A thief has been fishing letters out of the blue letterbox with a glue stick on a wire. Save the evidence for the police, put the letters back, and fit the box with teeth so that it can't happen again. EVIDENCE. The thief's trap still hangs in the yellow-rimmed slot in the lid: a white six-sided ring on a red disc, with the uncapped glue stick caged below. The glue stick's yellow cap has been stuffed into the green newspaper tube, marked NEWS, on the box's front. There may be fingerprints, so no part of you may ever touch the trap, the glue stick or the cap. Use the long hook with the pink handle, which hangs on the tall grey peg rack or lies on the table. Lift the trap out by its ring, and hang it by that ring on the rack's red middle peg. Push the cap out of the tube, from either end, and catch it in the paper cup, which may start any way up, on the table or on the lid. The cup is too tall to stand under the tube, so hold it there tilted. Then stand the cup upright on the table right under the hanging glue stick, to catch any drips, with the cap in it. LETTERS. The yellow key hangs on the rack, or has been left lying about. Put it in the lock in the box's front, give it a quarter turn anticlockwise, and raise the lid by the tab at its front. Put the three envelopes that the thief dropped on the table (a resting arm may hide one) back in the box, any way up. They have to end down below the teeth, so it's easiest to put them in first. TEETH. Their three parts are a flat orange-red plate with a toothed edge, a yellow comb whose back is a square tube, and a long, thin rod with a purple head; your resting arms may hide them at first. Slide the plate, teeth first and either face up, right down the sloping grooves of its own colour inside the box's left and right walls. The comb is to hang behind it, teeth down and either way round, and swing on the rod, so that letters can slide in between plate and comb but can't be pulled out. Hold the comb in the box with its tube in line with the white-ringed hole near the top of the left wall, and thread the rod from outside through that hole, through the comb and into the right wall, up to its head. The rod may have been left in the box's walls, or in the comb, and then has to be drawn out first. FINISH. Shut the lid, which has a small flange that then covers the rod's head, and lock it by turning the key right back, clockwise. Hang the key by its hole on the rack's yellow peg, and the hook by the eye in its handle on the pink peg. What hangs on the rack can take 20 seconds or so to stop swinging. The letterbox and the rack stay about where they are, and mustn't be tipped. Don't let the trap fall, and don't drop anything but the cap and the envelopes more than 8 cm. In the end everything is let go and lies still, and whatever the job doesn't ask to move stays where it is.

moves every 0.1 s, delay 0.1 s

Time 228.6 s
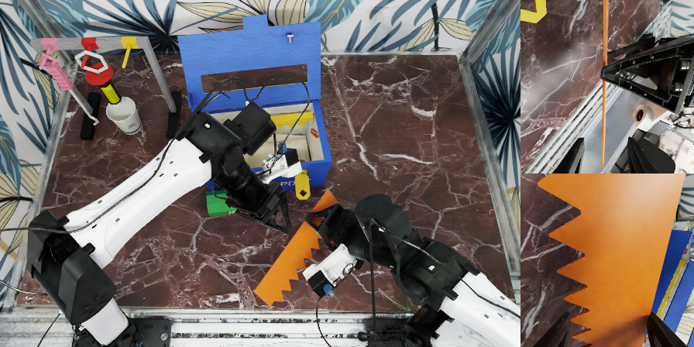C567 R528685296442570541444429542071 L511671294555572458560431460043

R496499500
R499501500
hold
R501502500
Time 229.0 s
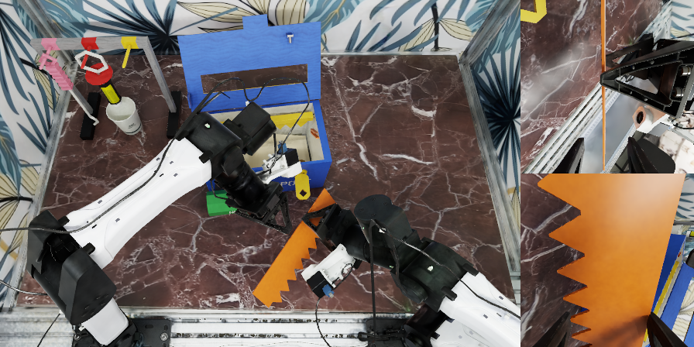C567 R527684296440568541444427540071 L511671294555572458560431460043

hold
hold
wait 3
L509508500501499499500
L519517501503498497500
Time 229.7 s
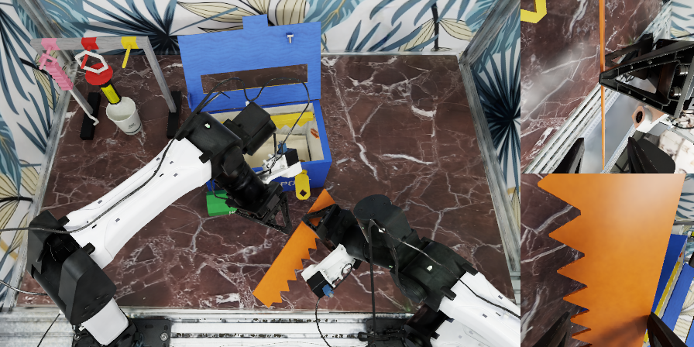C567 R527685296440569541444427540071 L511671294555572458560431460043

L523524497502498497500
L525524493503499497500
L521519492502499498500
L515516493502500499500
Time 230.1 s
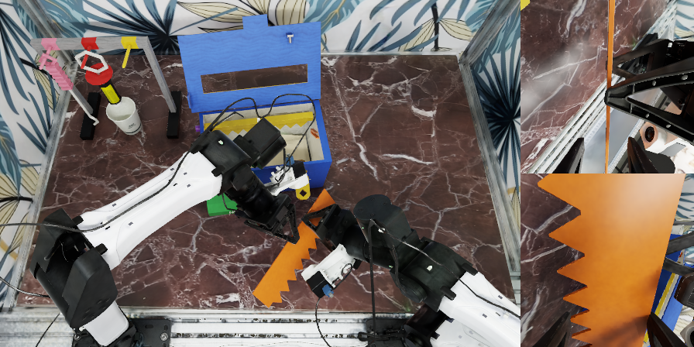C567 R527685296440569540444427540071 L515679290555571457560430461043

L510509498
L507504502
L505502504
L504501504
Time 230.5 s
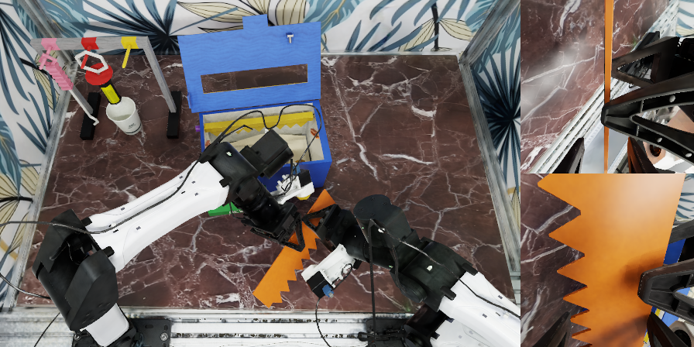C567 R527685296440569540444428541071 L517681288555571456559430461043

L503501503
L503501503
L502501503
L501502502
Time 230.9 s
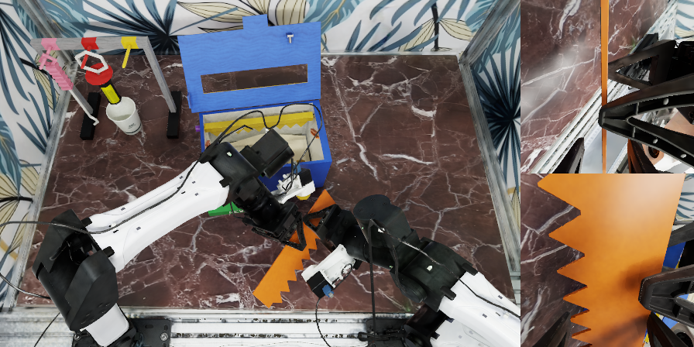C567 R527685295440569540444428541071 L518681288556571457559429460043

L500502502501499501460
L500501502501499501460
L500501501500500501478
hold
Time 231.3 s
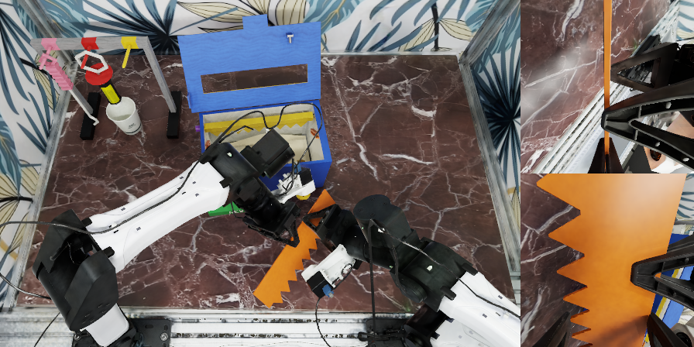C567 R527685296440569540444428541071 L518682289556572458560430460003

hold
hold
hold
hold
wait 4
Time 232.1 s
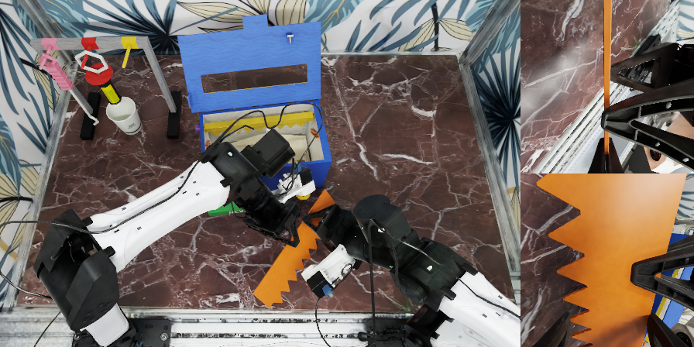C567 R527685295440569540444428541071 L518682289555572458560431460003

hold
hold
R500499500500499500520
R500499500500499500520
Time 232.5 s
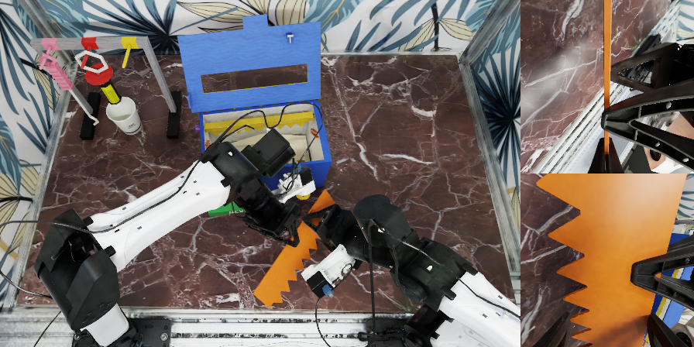C567 R527685296440569540444428541072 L518682289555572458560431460003

R499499500500499500518
R500502499
R500503498 L500497500
R500503498 L500497500
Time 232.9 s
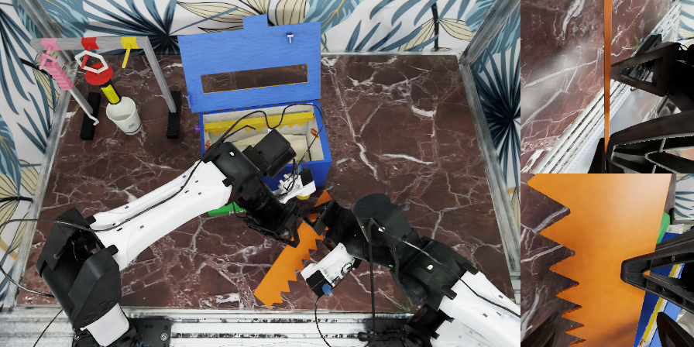C567 R527684296440569541444427541090 L518682289555572457560431460003

R501505496 L500497500
R503507495498499498500 L500497500
R511502488496499497500 L496500500502500501498
R518497482495498496500 L493503501503501503498
R523487481497499498500 L481499513514504511498
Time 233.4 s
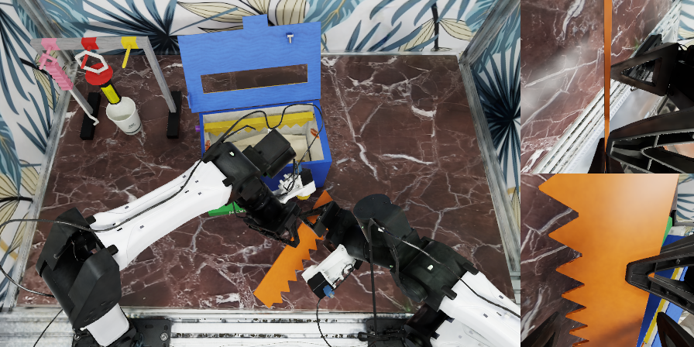C567 R528685294440570539443429541090 L518683289555572458560431460003

R525477483500500501500 L470494525524507518498
R520495487501501501500 L466482539534510521498
R516517490501501501500 L464478545538513524498
R514537489498501499500 L463476547539514526498
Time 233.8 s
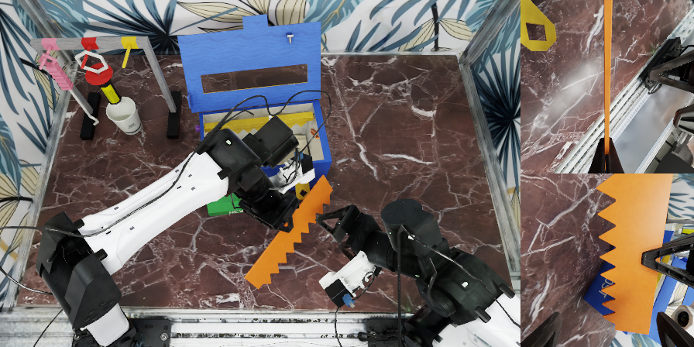C567 R534678291438566542446425538090 L514677298545586474563449441003

R515546489496502497500 L465477547538516528498
R509528493 L467479548538516530498
R503512498 L469478550538516531498
R500503501 L472477553539516531498
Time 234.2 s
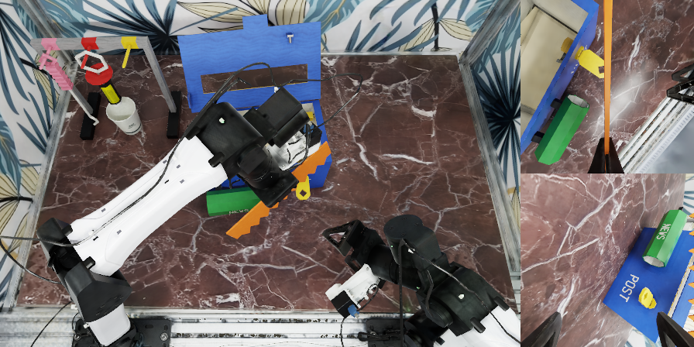C567 R538688288441570541444428542090 L509664312528596508558489420003

R500503501 L475475556539516531498
R501504500 L481477562540515531498
R501504500 L486480568540513531498
R501504500 L491497568536511528498
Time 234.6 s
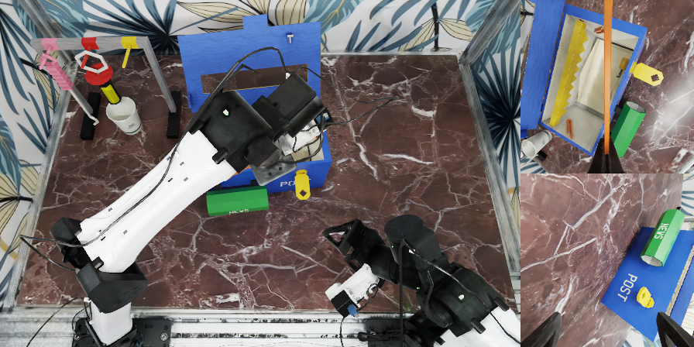C567 R538688288440569542445427541090 L505655330508589544539538416003

R500503500 L496511567533508525498
L496529547522504517498
L497538529513500510498
L493530517507498505498
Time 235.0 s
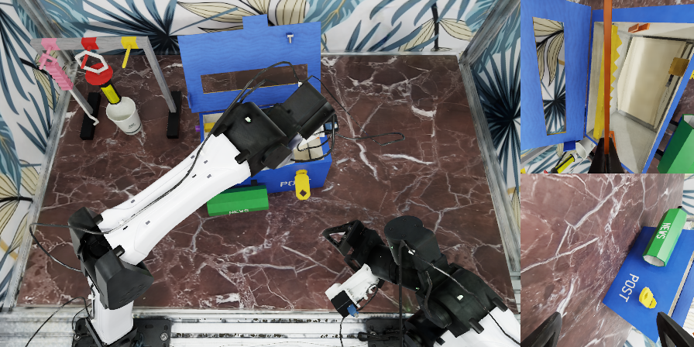C567 R538689288441569542445427541090 L505664340497580560520559422003

L491517511506497502498
L491502511506496500498
L491494510506496500498
L491489510507496500498
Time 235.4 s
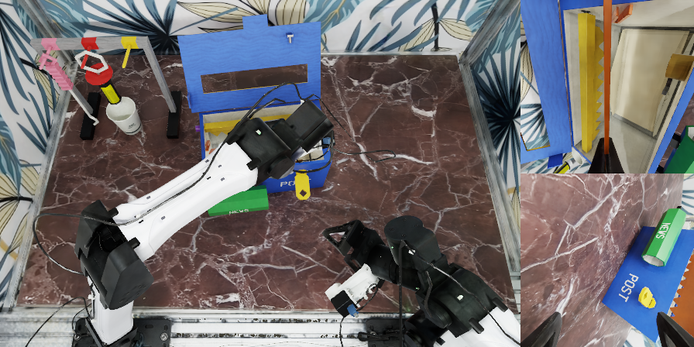C567 R538689288440569542445427541090 L505673341495581559517559421003

L491489510507496500498
L490489510506496500498
L490490509506496500498
L491491507505497500498
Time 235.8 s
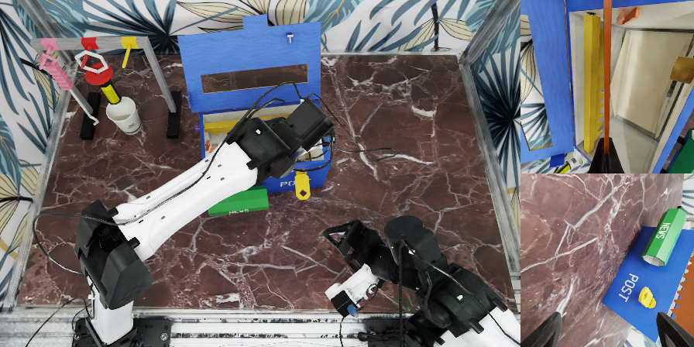C567 R538689288440569542445427541090 L505673342494579561518561422003

L493492504504498500498
L497494502
L499497501
hold
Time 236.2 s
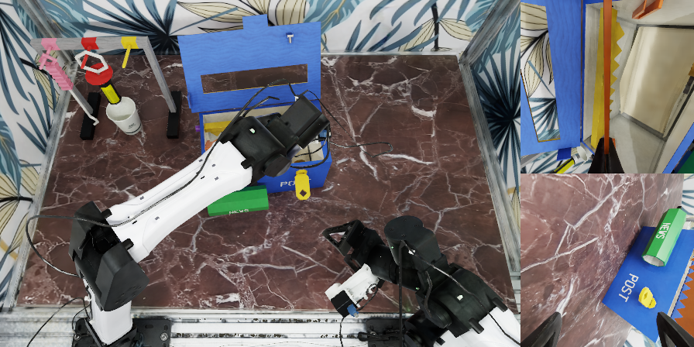C567 R538689288440569542445427541090 L503670344493577564519564426003

L500502499
L500502499
L500502499
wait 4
L501502501
L501504501500500499498
L501507501
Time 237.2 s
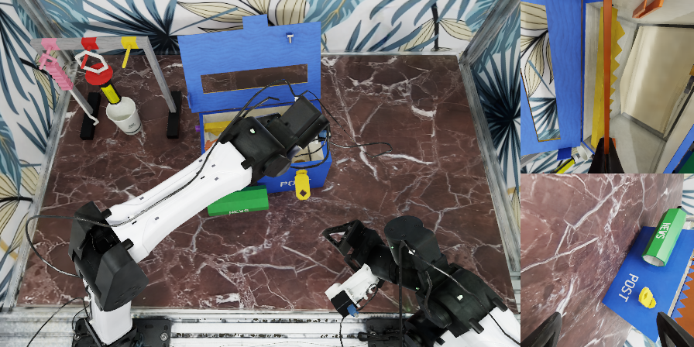C567 R538689288440569542445427541090 L503670344493577564519564426003

L500509501
L500507502
L501505502
L501503501
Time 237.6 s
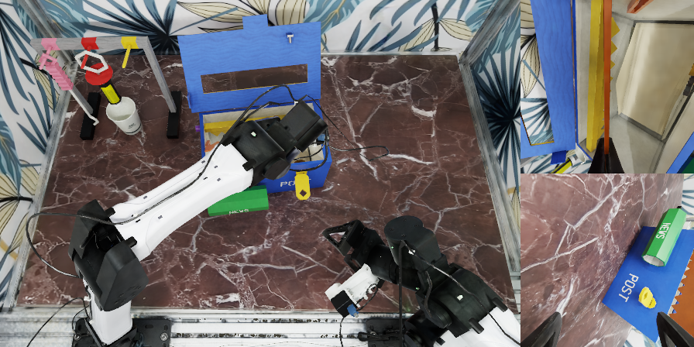C567 R538689288440569542445427541090 L503674344492577563519564425003

L500503500
L499504499500501500498
L498504499
L499502499
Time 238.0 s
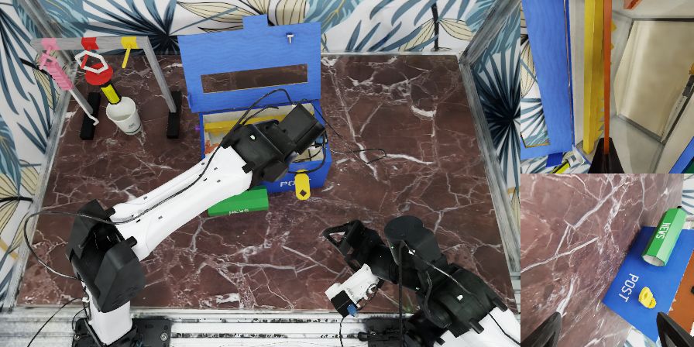C567 R538689288440569542445427541090 L502676343492577563518564425003

hold
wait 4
L500501499
L499501499500501500498
L499501498
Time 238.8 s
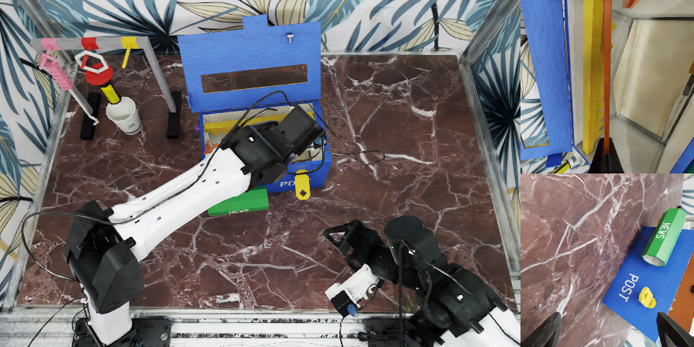C567 R538689288440569542445427541090 L502676343493576564518564425003

L500503496499503502498
L502504495499504503498
L502505494498504504498
L502506493499504504498
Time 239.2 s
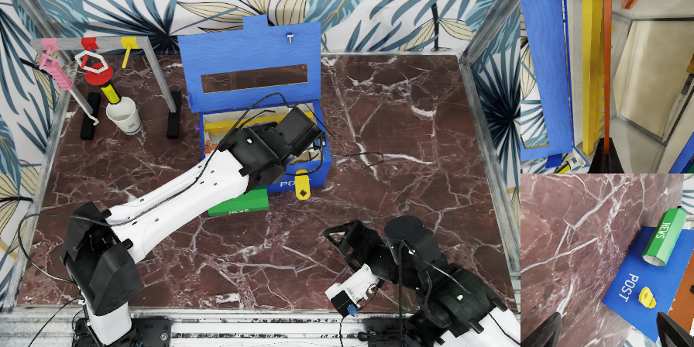C567 R538689288440569542445427541090 L502676343494576564517564425003

L501506493499505505498
L501506493498505506498
L500505493498505506498
L500506493498504506498
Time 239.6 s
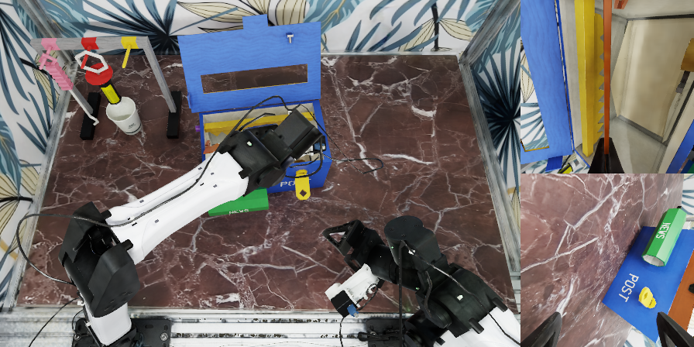C567 R538689288440569542445427541090 L502677342494576564514564425003

L499506493498504505498
L499505494499503504498
L499504495499502504498
L500502495499501503498
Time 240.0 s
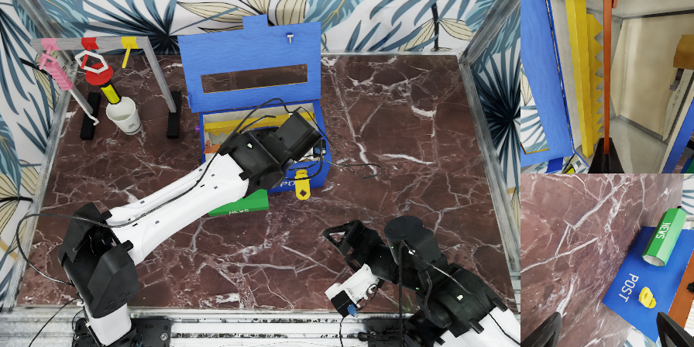C567 R538689288440569542445427541090 L502678342494577564510564424003

L500502496499501503498
L499502496499501503498
L499502496499501503498
L499502497
L498502498
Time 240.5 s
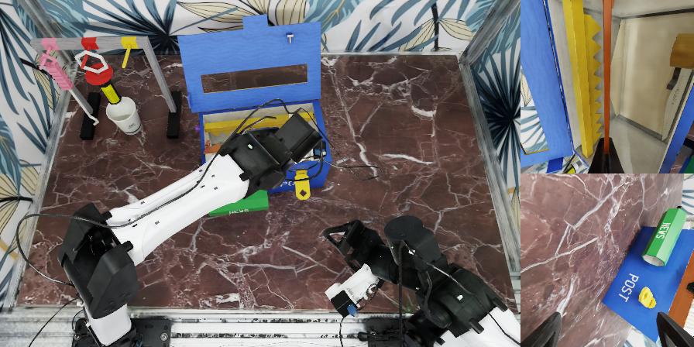C567 R538689288440569542445427541090 L502678341494577564509564424003

L498502498
L499501498
L498502499
L498502499
L498502499
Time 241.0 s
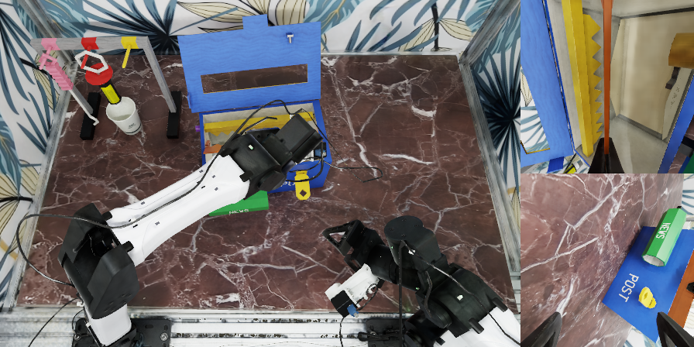C567 R538689288440569542445427541090 L502678341494576564509564424003

L498502499
L499502499
hold
L500506506
L500510512
L500514516
L502518518
L501523521
L501525523
L500526522
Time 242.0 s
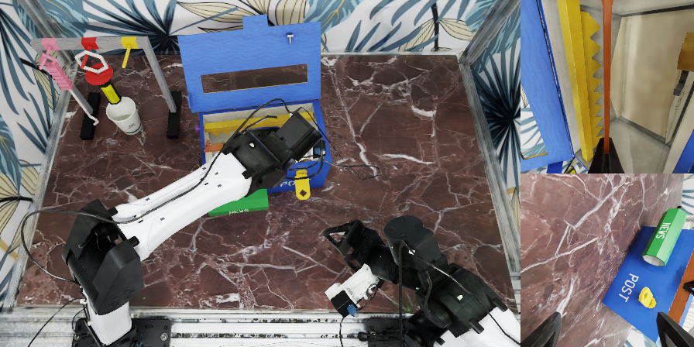C567 R538689288440569542445427541090 L502681344493577564508564424003

L498527521499500500498
L498522517
L499518514
L499515511
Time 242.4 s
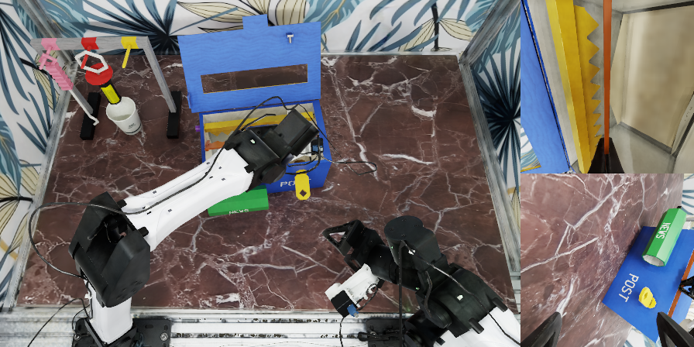C567 R538689288440569542445427541090 L502684346492577564508564424003

L499514510
L499514510
L499514510
L500512509
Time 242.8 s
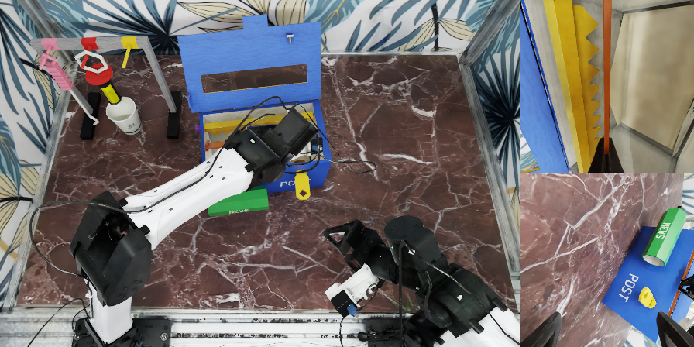C567 R538689288440569542445427541090 L502686347493577564508564424003

L500508505
L501503501
L501503501
L501503501
L501503501500501500516
L501502501500501500516
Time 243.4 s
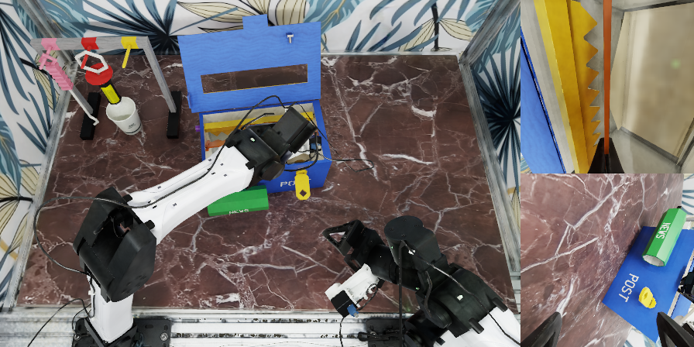C567 R538689288440569542445427541090 L501687349492577563508564423004

L501502501500500500512
L505498500
L506495500501500497500
L506494500501499497500
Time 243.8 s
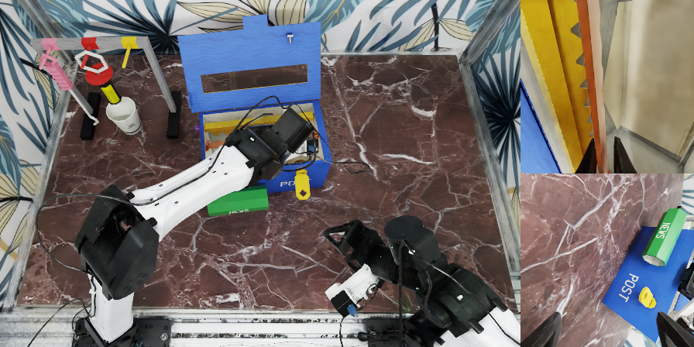C567 R538689288440569542445427541090 L500690349491578562505563422017

L504495499
L502496498500499498500
L499487490499498499500
L498478481499498501500
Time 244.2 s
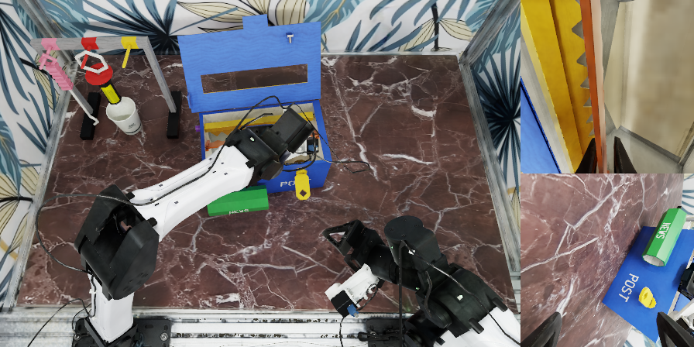C567 R538689288440569542445427541090 L500690349490578562506563422017

L500458475501497499500
L503439472504496496500
L504420496512490485540
L502409524520482475540
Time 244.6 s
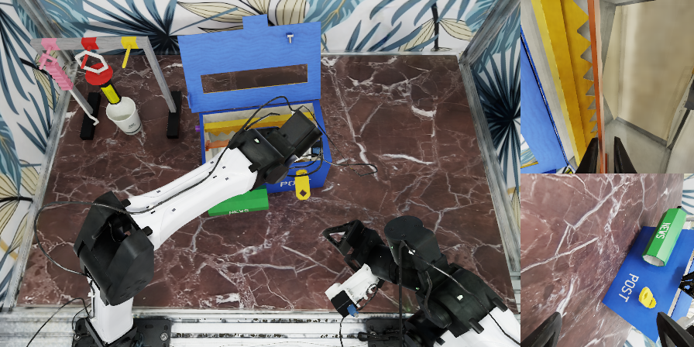C567 R538689288440569542445427541090 L502682344490578562508563423026

L497417542524476466538
L491430548524472461518
L490446545523472458509
L495447542525473456500
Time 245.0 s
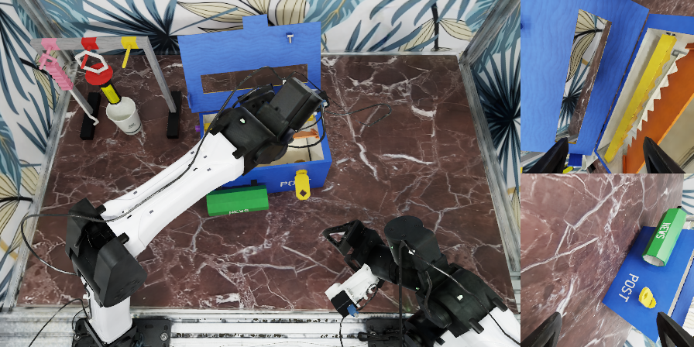C567 R538689288440569542445427541090 L503662355497566575543569441073

L497447542526474454500
L496449542527474454500
L494454542527474454500
L493459542526475455500
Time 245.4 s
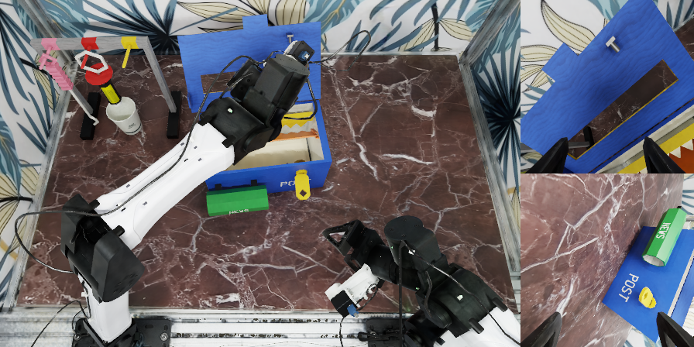C567 R538689288440569542445427541090 L502651368500549587579553470073

L494468541525477456500
L494471541525478457500
L495476535521482464500
L495477530518485471500
